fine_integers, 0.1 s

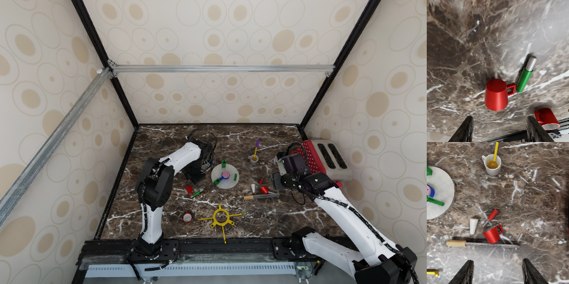R 245 -235 176, 53 7 -85, 13 -99 0, 52. L 281 156 78, -16 18 -97, -74 -67 -1, 54. Camera -120 66 885, 63 -2 -77, -2 -100 1
24536,-23462,17582,-29776,-1933,-8606,5156,28143,15581,7805,-27624,12150,3313,5393

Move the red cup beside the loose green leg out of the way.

24512,-23477,17582,-29792,-1930,-8580,5040,27757,16606,7489,-27525,12246,3578,5468
